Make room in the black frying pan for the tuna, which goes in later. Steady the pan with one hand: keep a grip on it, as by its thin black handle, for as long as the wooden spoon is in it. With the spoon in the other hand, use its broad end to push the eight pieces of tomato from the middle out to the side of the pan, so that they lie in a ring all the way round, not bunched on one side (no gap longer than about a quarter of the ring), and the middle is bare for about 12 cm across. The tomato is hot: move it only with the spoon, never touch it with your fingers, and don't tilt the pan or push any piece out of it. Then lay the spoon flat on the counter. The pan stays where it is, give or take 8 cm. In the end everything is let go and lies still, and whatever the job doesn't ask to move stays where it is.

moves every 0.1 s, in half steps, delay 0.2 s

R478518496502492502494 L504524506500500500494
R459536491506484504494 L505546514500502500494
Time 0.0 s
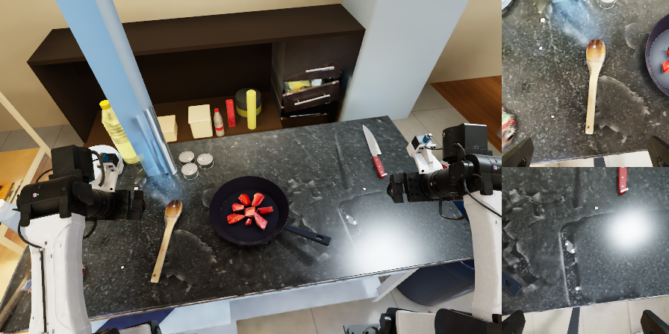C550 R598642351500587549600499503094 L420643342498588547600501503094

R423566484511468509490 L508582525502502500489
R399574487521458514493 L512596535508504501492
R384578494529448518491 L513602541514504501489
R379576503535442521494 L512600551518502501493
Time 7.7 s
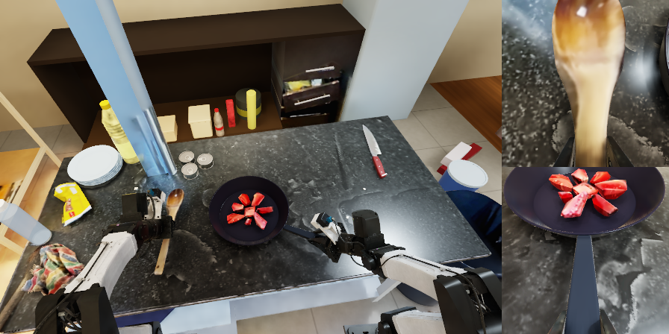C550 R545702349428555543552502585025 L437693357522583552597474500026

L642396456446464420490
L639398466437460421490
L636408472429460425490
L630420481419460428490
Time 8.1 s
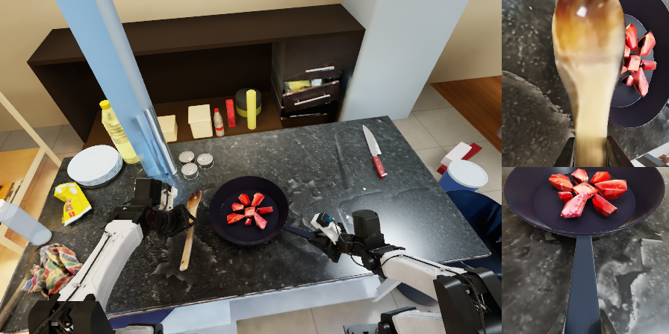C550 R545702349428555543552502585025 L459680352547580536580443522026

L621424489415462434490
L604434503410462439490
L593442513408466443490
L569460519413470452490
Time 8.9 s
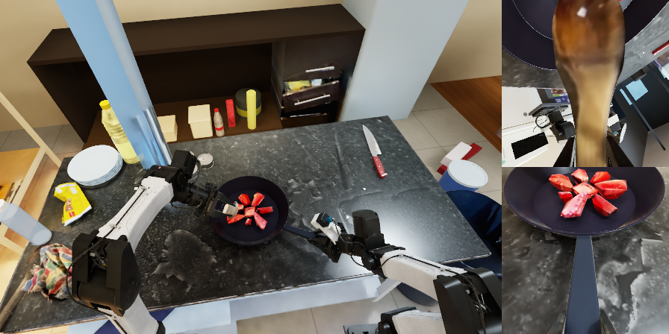C550 R545702349428555543552502585025 L486673357579561498534458584026

L510482495489496489490
L508482495493498491490
L506484496494498494490
L504484496496498494490
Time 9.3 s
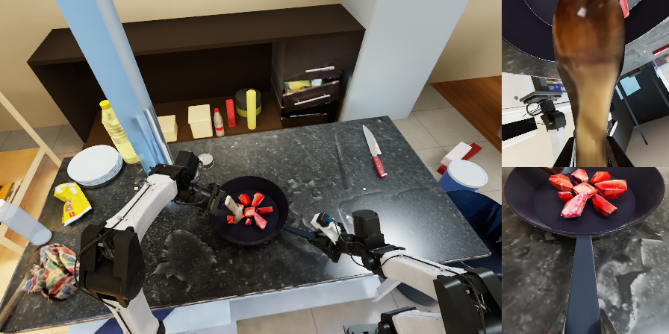C550 R545702349428555543552502585025 L487673356581558496531463588026

L504486496496498494490
L504486496
L504488496
L502492498
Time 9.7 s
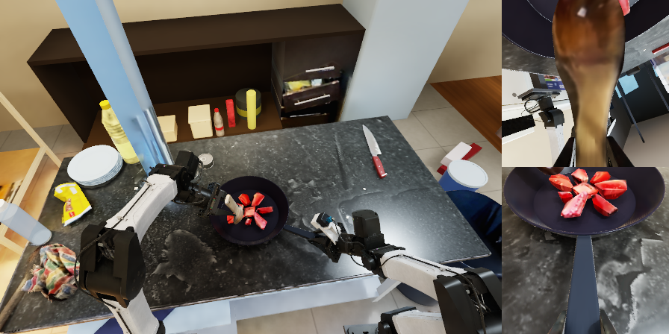C550 R545702349428555543552502585025 L488672356582557495530464588026

L500492498
L500494500
L500494500
L498494500
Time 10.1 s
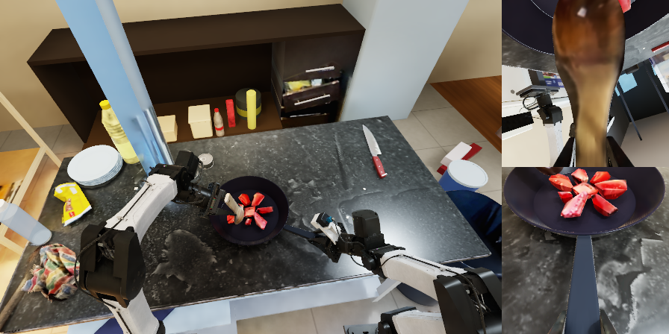C550 R545702349428555543552502585025 L488672356583556495529464589026

L498496500
L500496500
L500496500
L500496500
L498496500
L500496500
L500496500
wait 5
L504516496
L508534495
L506550494
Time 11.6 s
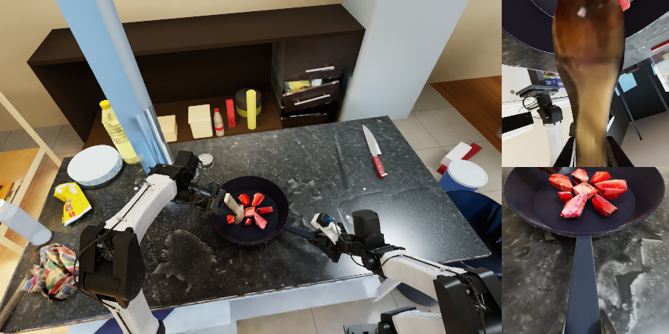C550 R545702349428555543552502585025 L488672356583556495529464589026

L504558500
L504554504
L504552506
L503542508
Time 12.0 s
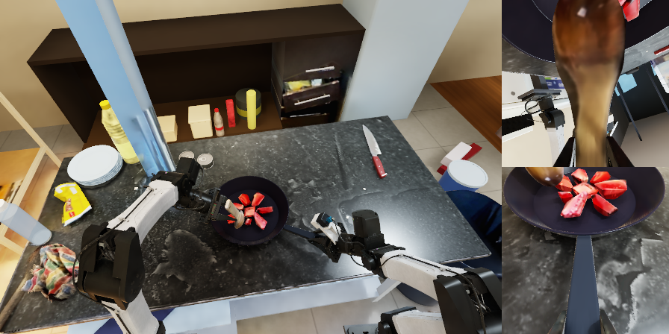C550 R545702349428555543552502585025 L488678355583556496529464589026

L505534510
L506532523
L510538533
L511540545494500502490
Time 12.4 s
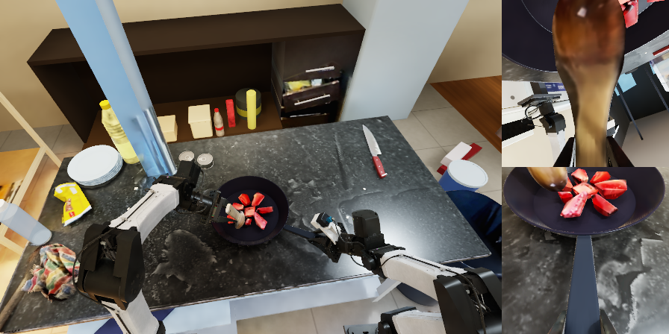C550 R545702349428555543552502585025 L488680356583555497529461588026

L514534555
L516526555
L516522555
L516524553494500502490
